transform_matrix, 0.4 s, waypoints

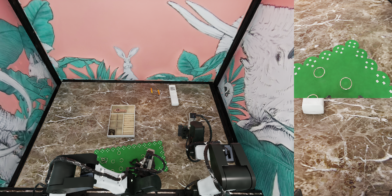R 356 -312 57, 83 -10 -55, -7 -99 8, 91. L 168 -87 49, 84 -31 -45, -34 -94 1, 28. Camera -111 -60 884, 63 -1 -78, 1 -100 2
right matrix: 0.555 -0.068 0.829 0.356 0.030 -0.994 -0.102 -0.312 0.831 0.081 -0.550 0.057; gripper: 0.091
left matrix: 0.426 -0.342 0.838 0.168 -0.142 -0.940 -0.311 -0.087 0.893 0.013 -0.449 0.049; gripper: 0.028

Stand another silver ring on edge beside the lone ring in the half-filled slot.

right matrix: 0.555 -0.068 0.829 0.356 0.030 -0.994 -0.102 -0.312 0.832 0.081 -0.549 0.057
left matrix: 0.421 -0.338 0.842 0.171 -0.119 -0.941 -0.318 -0.092 0.899 0.034 -0.436 0.053; gripper: 0.029
